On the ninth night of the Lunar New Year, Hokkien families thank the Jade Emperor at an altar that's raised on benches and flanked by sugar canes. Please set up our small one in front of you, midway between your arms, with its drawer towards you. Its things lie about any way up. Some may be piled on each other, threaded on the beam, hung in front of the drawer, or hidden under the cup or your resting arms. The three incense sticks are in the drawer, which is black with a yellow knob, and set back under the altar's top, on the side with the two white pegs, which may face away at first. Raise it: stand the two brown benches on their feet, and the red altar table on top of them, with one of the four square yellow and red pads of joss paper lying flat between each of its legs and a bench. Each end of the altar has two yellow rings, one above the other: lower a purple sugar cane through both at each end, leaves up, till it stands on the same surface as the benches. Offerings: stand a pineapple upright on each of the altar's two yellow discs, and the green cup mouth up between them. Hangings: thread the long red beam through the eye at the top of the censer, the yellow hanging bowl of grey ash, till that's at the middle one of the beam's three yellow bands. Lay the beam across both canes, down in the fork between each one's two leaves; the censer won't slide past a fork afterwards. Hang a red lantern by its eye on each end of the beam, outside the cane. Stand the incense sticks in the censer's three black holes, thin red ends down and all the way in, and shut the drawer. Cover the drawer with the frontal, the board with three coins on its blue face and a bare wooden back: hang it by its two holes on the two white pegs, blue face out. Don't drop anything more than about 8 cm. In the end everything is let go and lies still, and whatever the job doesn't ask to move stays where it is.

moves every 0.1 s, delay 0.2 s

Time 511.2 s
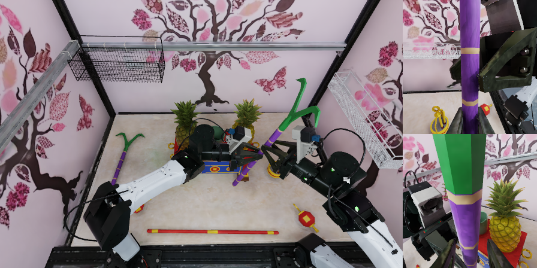C550 R544619343432504573572520567039 L545631341600500494494499400017

R501500501499501500462
R501501501499501500485
R501501502499501500485
R501501502499501500485
R501501502
R501501502
R501501502
R501501501
hold
R501501501
R501501501
R501501501
hold
R502501501
R502501501
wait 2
L500501500500500501522
L500500500500500500522
L500501500500500501518
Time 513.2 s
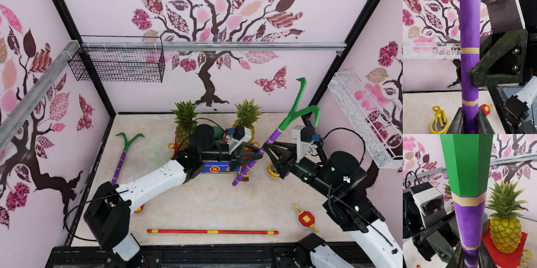C550 R544619343431504573572520567017 L545631341600500494494498400018

hold
R500498498 L500503500
R500498498 L500504500
R500497499 L495504500497500502500
R501497499501500499490 L491504500497500502500
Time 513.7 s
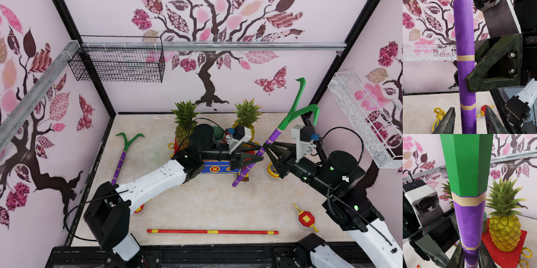C550 R544620344432505573572521566017 L545631341600499494494501400037

R501496500 L479505500
R501497500500500498490 L468506501497500502500
R502497503499500497490 L459512502496500504500
R502497504498500495490 L457516502495499505500
R503498504498500495490 L457522502492497508500
R502499503498499494490 L457527503490494511500
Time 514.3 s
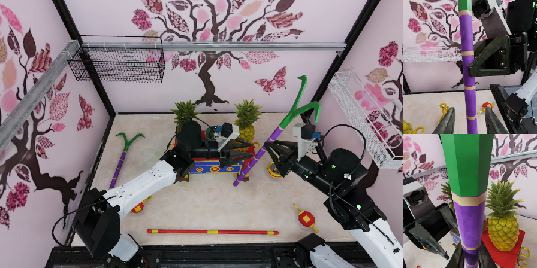C550 R546618345434507575574521564017 L533627343600498497497502400037

R501501501499499494490 L464527503489494511500
R501500501499498494490 L464531504487492512500
R501499502499498493490 L463536505486490514500
R502499502499498494490 L466537506485490513500
R501498502499497493490 L464537506485488514500
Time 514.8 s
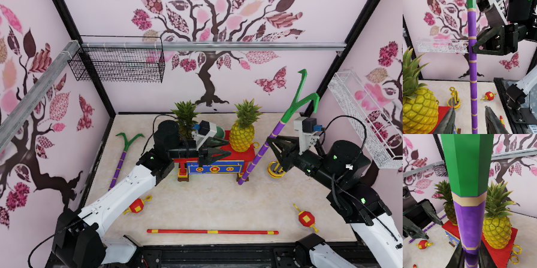C550 R548616347437512576577519561017 L517629345599507508508498400037

R502499503498497492490 L462539507484486514500
R501499502498497493490 L466539506485487513500
R502498502498497492490 L464539506485486514500
R502501503497496491490 L463541506484485514500
R502500501498496492490 L468538506486487512500
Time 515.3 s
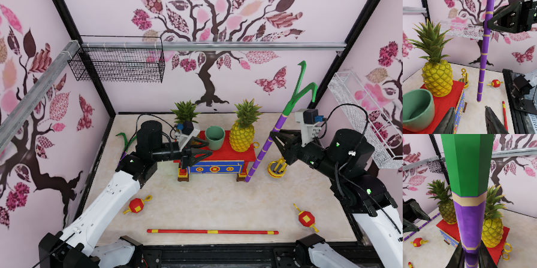C550 R550614351439519577579516559017 L503634348595519523525491404037

R502498502499496492490 L466536506486486513500
R501499502499495492490 L463536505486485513500
R501499502499495493490 L468531505487487511500
R501499503500495492490 L466528504487486512500
R501499504499495492490 L464527505487485512500
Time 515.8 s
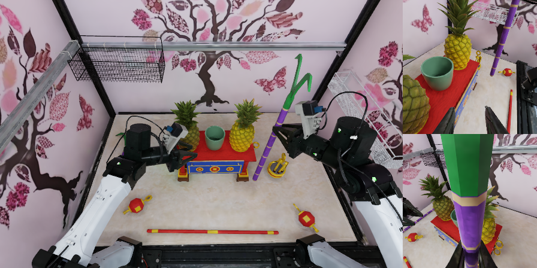C550 R552612354441526577581511558017 L489643351586535537545485412037

R500498502500495493490 L470523504489487510500
R500497505501494492490 L467526504487486511500
R500496506502493491490 L465528505486485512500
R499496505502493493490 L470523505488488510500
R500496506502492493490 L468527506486487510500
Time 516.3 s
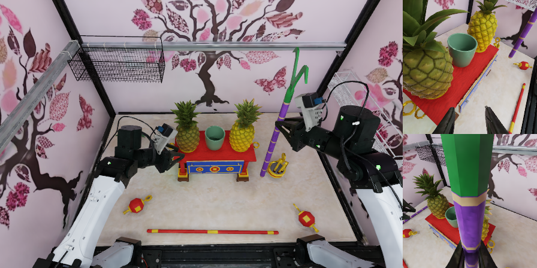C550 R554610357442530576581506559017 L478648354575548546559483421037

R500496507502492492490 L465532507483486511500
R499496505503492494490 L471529505485488509500
R497495507504491494490 L469530505484488510500
R496494509504490495490 L466531505483487511500
R496493508504491496490 L470526505485489509500
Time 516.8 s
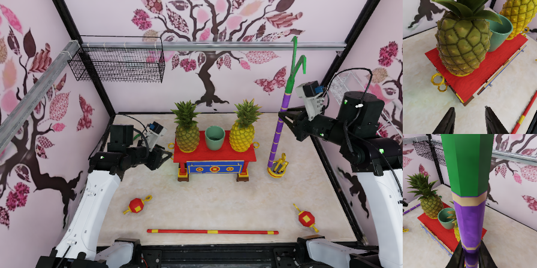C550 R556606362442532575579498562017 L466654357560561551574483434037

R496493510504490496490 L468529504483488509496
R496493510504489496490 L466531503482488510500
R496492508504490497490 L470527502484489508500
R495494509504489498490 L467530503483489509500
R494494508503488500490 L465531502481488510500
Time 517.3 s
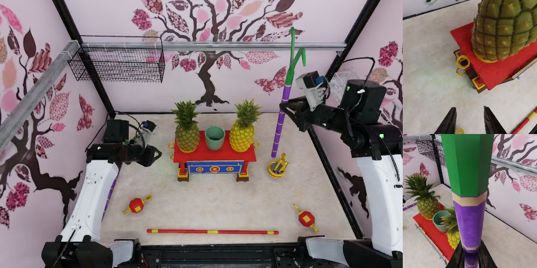C550 R557602368440531573575491566017 L454660361545574550584484448034

R494493508503489500490 L469528502483490509500
R494494509502489501490 L466530501482489509500
R493495508502489502490 L464532499481489509500
R494495507501489502490 L466529500483490508500
R494497507500490503490 L465532500482490509500
